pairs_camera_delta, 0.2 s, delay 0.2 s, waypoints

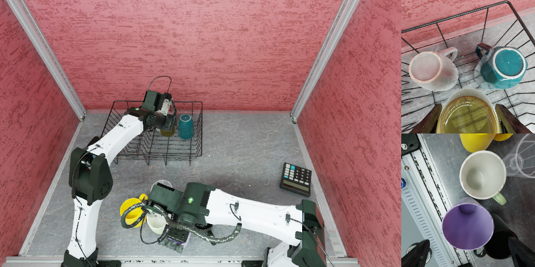R -74 284 676, -24 55 80, 31 -74 60, 98. L -147 -53 976, 22 1 98, 94 27 -21, 63. Camera 879, 1 -63 -78

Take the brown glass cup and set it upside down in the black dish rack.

R: position x=+0 y=+0 z=+1 rotation rx=-0.1 ry=-0.3 rz=+0.0 grip=+1 | L: position x=+0 y=+3 z=+3 rotation rx=-0.2 ry=+0.1 rz=-0.6 grip=-41
